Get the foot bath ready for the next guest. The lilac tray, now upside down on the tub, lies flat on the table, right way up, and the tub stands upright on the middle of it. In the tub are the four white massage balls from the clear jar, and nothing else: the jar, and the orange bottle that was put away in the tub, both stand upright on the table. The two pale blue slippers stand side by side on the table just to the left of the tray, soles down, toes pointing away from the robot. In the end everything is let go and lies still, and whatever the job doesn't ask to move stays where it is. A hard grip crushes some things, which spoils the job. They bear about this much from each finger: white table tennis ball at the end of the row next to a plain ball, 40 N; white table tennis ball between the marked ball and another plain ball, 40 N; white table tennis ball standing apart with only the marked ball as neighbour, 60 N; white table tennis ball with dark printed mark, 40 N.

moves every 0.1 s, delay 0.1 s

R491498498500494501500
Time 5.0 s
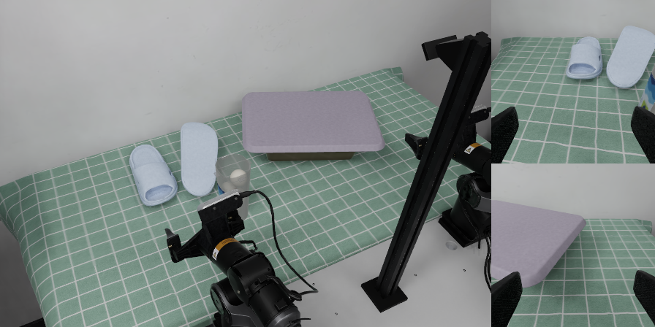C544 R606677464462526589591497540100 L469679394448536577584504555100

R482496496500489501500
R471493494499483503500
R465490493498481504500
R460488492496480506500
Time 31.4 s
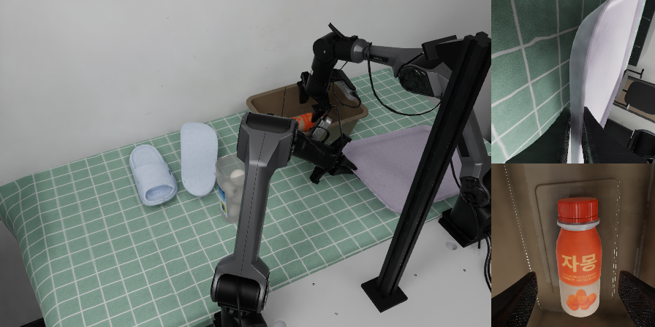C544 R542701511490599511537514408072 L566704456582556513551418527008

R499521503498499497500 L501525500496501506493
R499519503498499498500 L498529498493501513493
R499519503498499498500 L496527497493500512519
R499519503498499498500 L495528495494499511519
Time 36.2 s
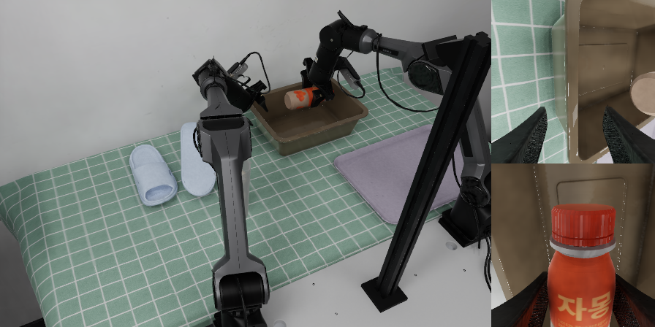C544 R542688512484597519537524410050 L505690494550580534572440534049

L498502500
hold
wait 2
R510493508504495499490
R521485516508491498490
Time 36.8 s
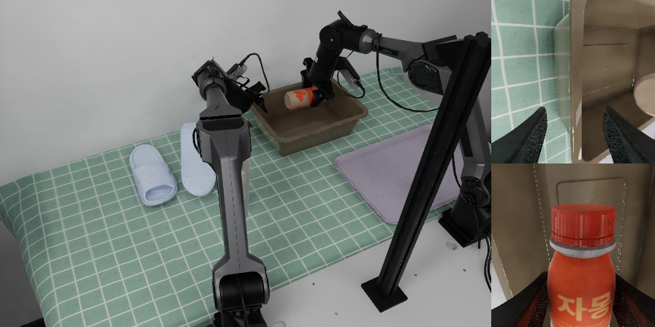C544 R542687512484597519538524410050 L505690494550580534572440534049

R530482522511488497490
R536484527513488496490
R535488526512489495490
R534491526512489495490
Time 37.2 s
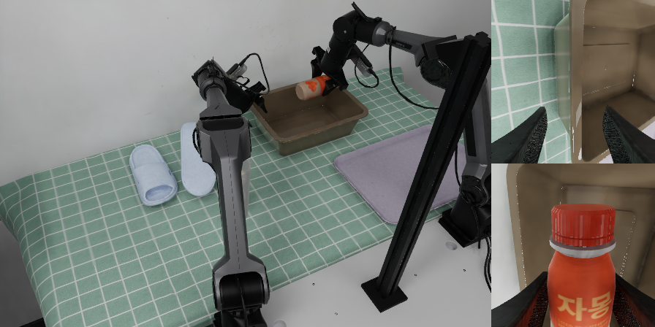C544 R552680519484594529550533420050 L505690494550580534572440534049

R535492526512490494490
R536492527513490494490
R526496520509493496490
R526498520509493496490
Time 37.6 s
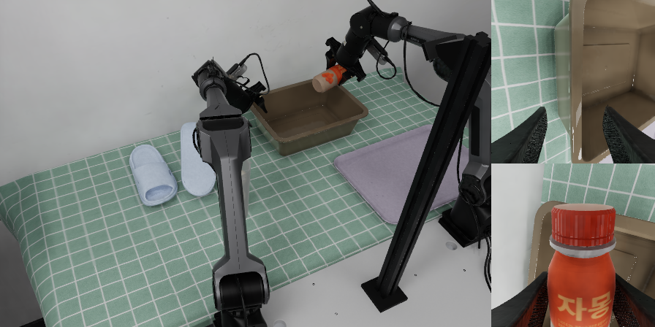C544 R563676526486591539559539430050 L505690494550580534572440534049

R529499523510493495490
R535499527512492494490
R527499521510494496490
R527500522510493495490
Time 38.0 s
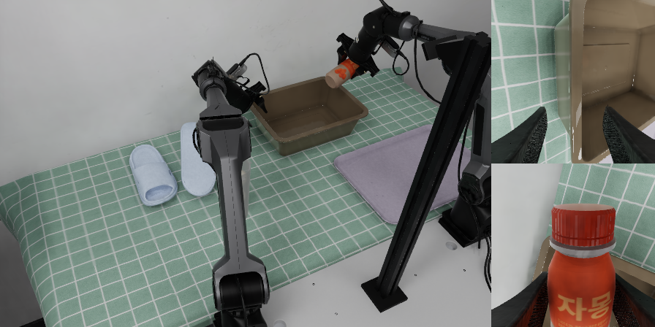C544 R572676533487588547566543438050 L505690494550580534572440534049

R529501524512493495490
R533502528514492494490
R536503531516491493490
R535503533517490492490
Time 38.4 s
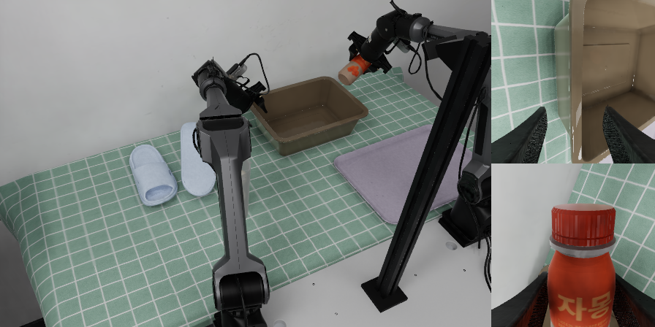C544 R582676540488582556572546448050 L505690494550580534572440534049

R527502528515491493490
R525502529516490493490
R525503532518489492490
R525505534520487491490
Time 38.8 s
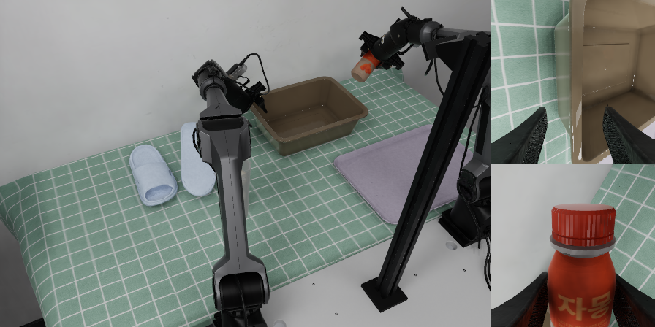C544 R591676549487572568580547464050 L505690494550580534572440534049

R524507535521487490490
R521507533521488489490
R518506531521489489490
R516505529521489489490
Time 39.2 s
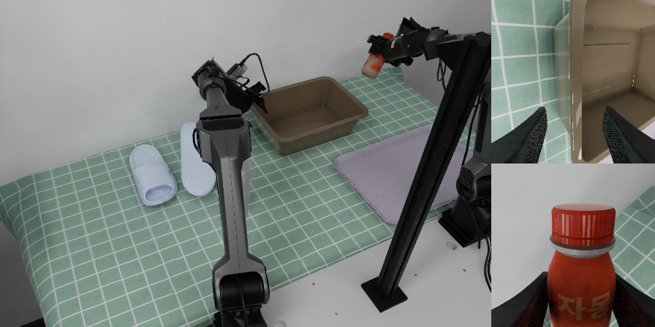C544 R598678558485560579588544483050 L505690494550580534572440534049

R515504528522489488490
R514504525522490488490
R513504523522491488490
R513504521522492488490
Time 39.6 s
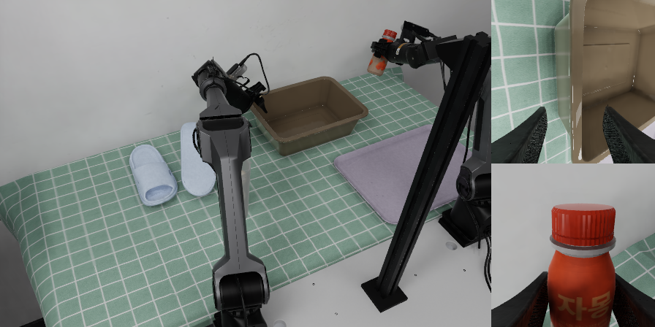C544 R603681567481542589595531505050 L505690494550580534572440534049

R513504519523493489490
R514505516523494488490
R514505513523494488490
R513508510523495487490
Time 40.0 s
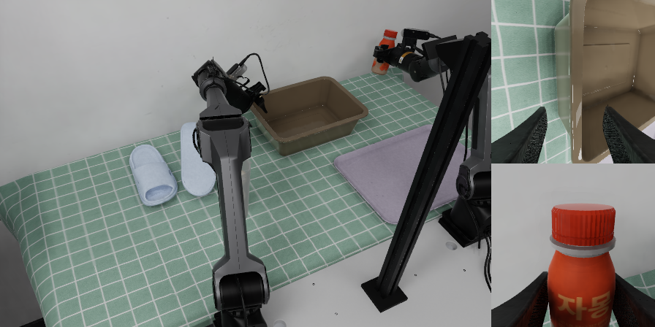C544 R607683573478524595597516518050 L505690494550580534572440534049

R513510507524496488490
R511521504520497490490
R509529502516498493490
R506521501511499496490
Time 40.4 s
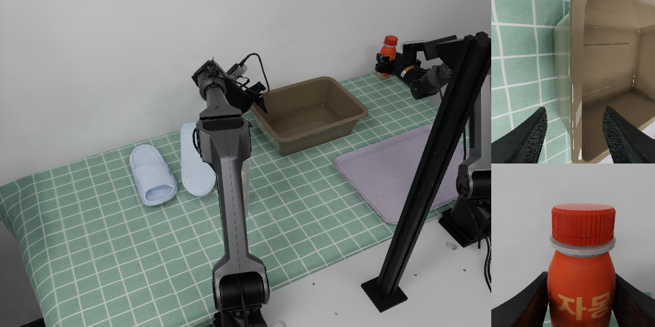C544 R610692575476509597597501524050 L505690494550580534572440534049

R504513501508500498490
R504506502507500500490
R504501502506501500536
R504501500504501500536
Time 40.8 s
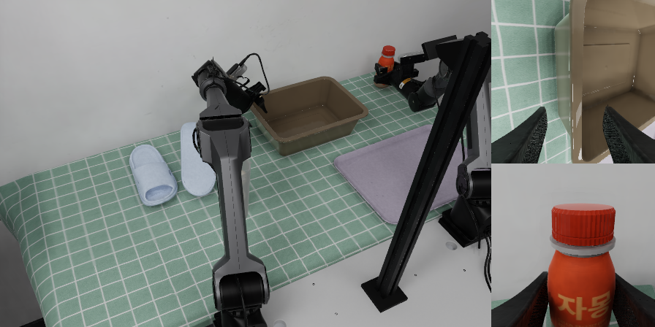C544 R610697575475505597597498526055 L505690494550580534572440534049

R505502499503501500529 L506508504
R505506499501501500509 L511515507
R507506492 L515521510499500499500
R509505484 L519521511
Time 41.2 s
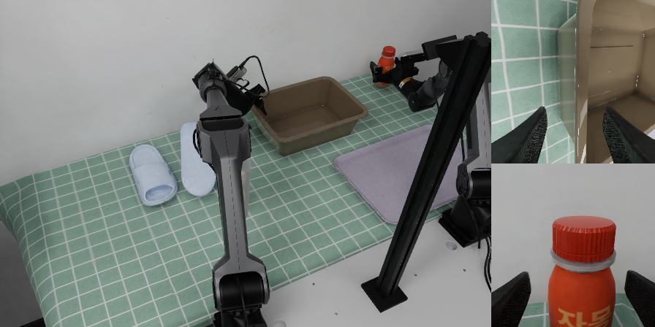C544 R609695575474502597597497526084 L505695495550580533572441536049

R512503472 L519516511
R514500464 L517511510
R508498458496500499500 L514506509
R502497456494498498500 L511502507
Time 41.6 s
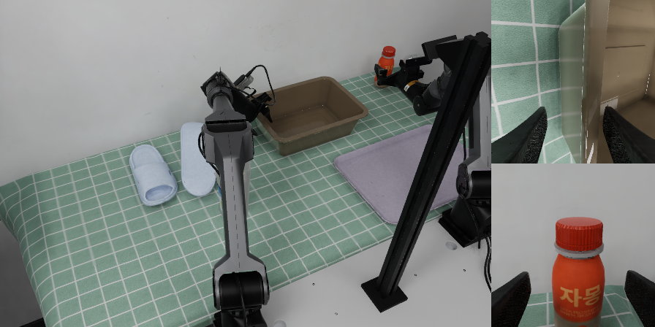C544 R612693566475503597597498525084 L509702497550581532573441535049

R498499462493497497500 L510500506
R490495467493496497500 L508497505501500499460
R483493469492495498500 L507496504501500499460
R479493470492494498500 L506495503501500499465
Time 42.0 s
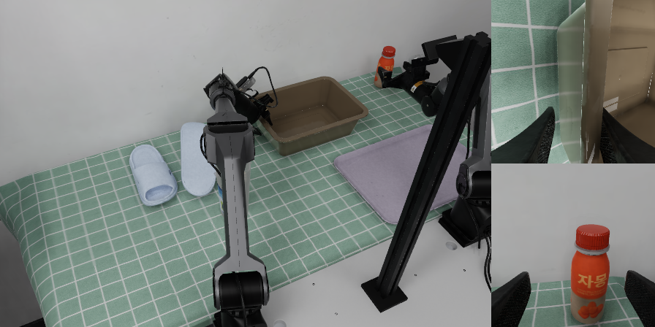C544 R610686555471509595596496529084 L511702499550580533572440535016

R474493470491493499500 L505497501500500499484
R472493470491493500500 L503497500500499499490
R474494471491494501500 L503497500500499499490
R474494470491495502507 L503497500500500499491
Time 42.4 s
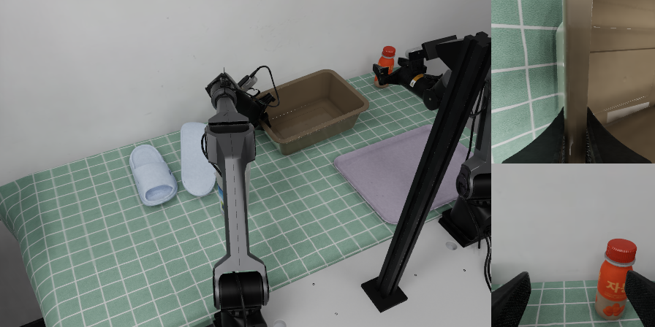C544 R600679547463514592593497537084 L512702499550580533573441535011

R475494469491495503507 L502497500
R476494469491496504500 L502498500
R476493470492496505500 L502491499
R476493470492496505500 L501486498
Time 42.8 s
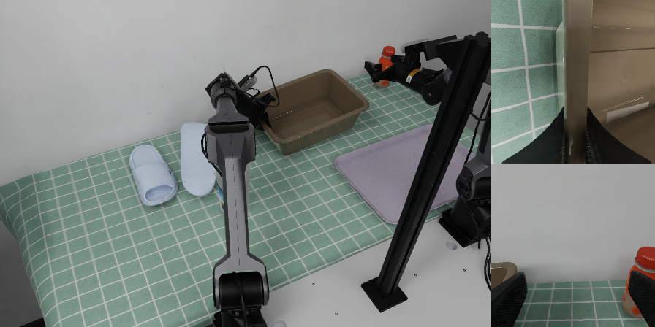C544 R591671538457517589590504543091 L512702499550580533572440535010

R479494472493496505500 L501482497501499499491
R487501480494498504500 L501482498
R481497475494496505508 L501469496
R473490467494493506508 L500456494
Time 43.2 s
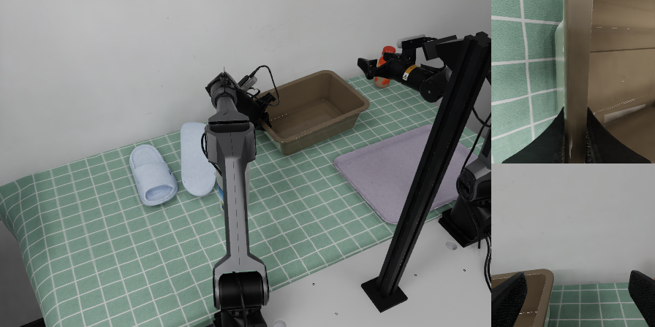C544 R585665531452517586588509547095 L512701497550580532571440537010

R479494474495495504500 L500460495503501500491
R490504485496497502500 L500470498503501500491
R499513494496500499500 L499481501503501500491
R502515497496500499500 L498486503503501501491
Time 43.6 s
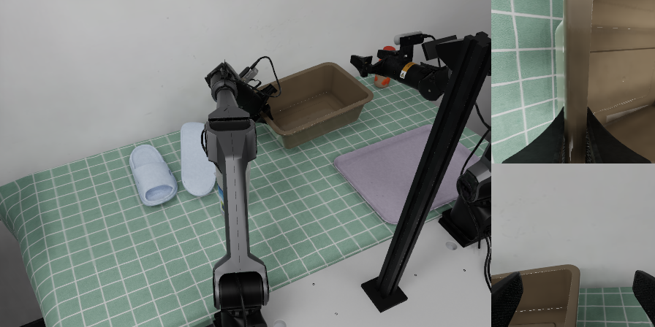C544 R578660525447516583585514551098 L513694496551580531571440537010

R502514497496500499500 L498487503503501501491
R501513497497500500500 L498487503503500501491
R502511498 L498490502
R501508500 L499493501
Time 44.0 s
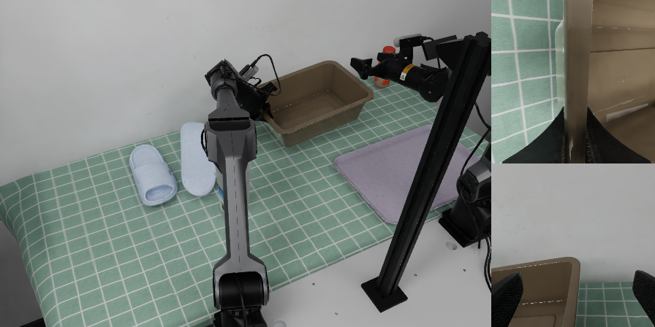C544 R579662523447518583585515551098 L513692496551580532572440536010

R501504501 L499494501
R501501501 L499496501
L499498501
hold
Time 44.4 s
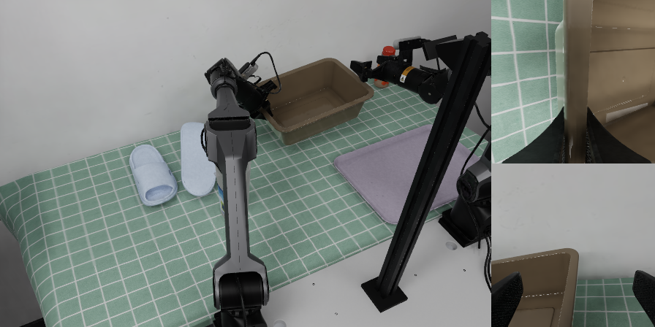C544 R579663524447519583585515551098 L512691496551580533572440535010

hold
hold
hold
L513499493498501502491
L526499485496503504491
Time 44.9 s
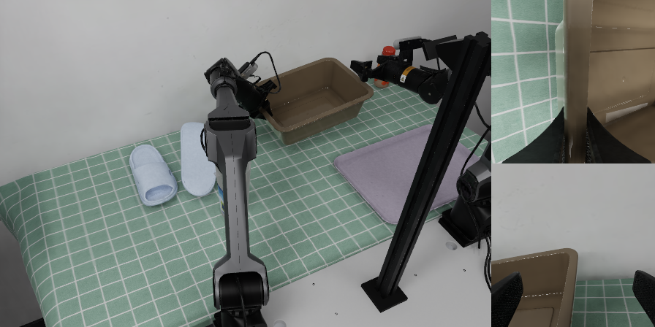C544 R579663524447518583585515551098 L512690496550580533572440536010

L526499486496503504491
L534501482495503504491
L537502479494502504491
L538502476494501504491
